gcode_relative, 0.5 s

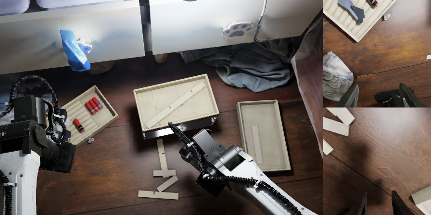R 216 -130 69, -2 0 -100, 70 -72 -1, 38. L 306 266 180, -1 0 -100, -26 -97 0, 60. Camera 143 26 967, 32 -5 -95, -14 -99 0

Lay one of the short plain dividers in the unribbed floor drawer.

T1 G91 G1 X14.2 Y54.1 Z-4.1 A0.1 B0.5 C13.6 S38.2
T2 G91 G1 X0.0 Y0.0 Z0.0 A0.0 B0.0 C0.0 S60.3
